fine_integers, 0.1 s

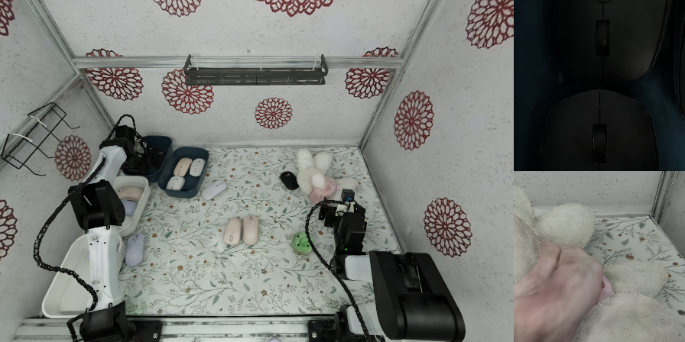R 361 -346 123, 95 -18 -24, -17 -98 7, 91. L 596 446 37, 38 22 -90, -6 -96 -26, 59. Camera -59 -62 796, 64 0 -77, -1 -100 0
36121,-34602,12310,23519,-1428,18286,9100,59602,44604,3671,-28374,1547,-5469,5926

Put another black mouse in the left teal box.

36134,-34610,12339,23512,-1441,18299,9100,59562,44271,3373,-28425,1569,-5381,4843
